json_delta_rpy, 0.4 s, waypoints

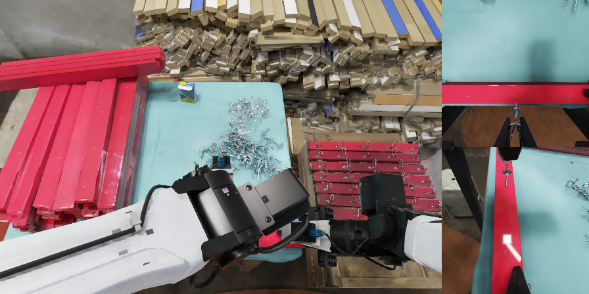R 159 -116 29, 15 80 -59, 99 -7 16, 0. L 150 3 87, 18 0 -98, 2 -100 0, 11. Camera 56 5 569, 48 1 -88, 1 -100 0

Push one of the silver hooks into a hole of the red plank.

{"right": {"position": {"x": -5.4, "y": -1.3, "z": -6.7}, "rotation": {"roll": -2.4, "pitch": 1.4, "yaw": 0.0}}, "left": {"position": {"x": -3.6, "y": 3.8, "z": -1.9}, "rotation": {"roll": 1.3, "pitch": 0.9, "yaw": -0.3}, "grip": 0.00}}
